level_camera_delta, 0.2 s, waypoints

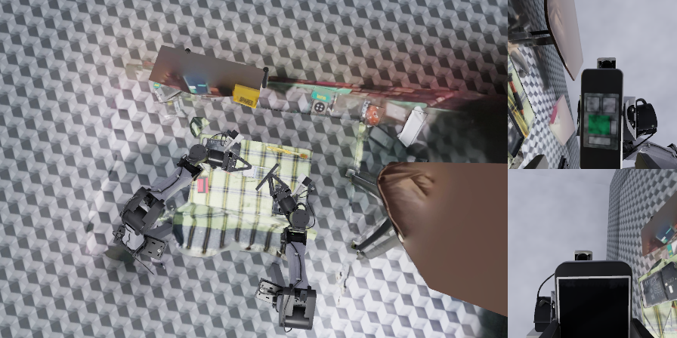R 64 1133 35, -48 9 87, 16 99 -2, 47. L -21 1143 73, 97 1 -24, -1 -100 -9, 64. Camera 1331, 0 100 5, 100 0 0

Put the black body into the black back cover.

R494516485488490476495 L484493501524513506501
